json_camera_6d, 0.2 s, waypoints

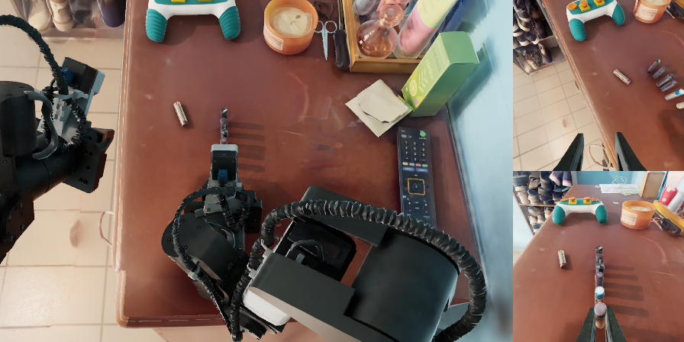R -47 -1 742, -3 -76 65, 100 1 6, 9. L -210 -51 670, 24 -37 90, 92 37 -9, 30. Camera 732, 7 -39 -92
{"right": {"position": [-0.047, -0.001, 0.742], "rotation": [0.049, -0.646, -0.762, 0.998, 0.011, 0.056], "gripper": 0.009}, "left": {"position": [-0.210, -0.051, 0.670], "rotation": [0.299, -0.850, -0.434, 0.923, 0.372, -0.094], "gripper": 0.030}}

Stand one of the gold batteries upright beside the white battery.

{"right": {"position": [-0.049, 0.001, 0.754], "rotation": [0.041, -0.650, -0.759, 0.999, 0.003, 0.051], "gripper": 0.000}, "left": {"position": [-0.210, -0.051, 0.670], "rotation": [0.298, -0.850, -0.434, 0.923, 0.372, -0.095], "gripper": 0.030}}
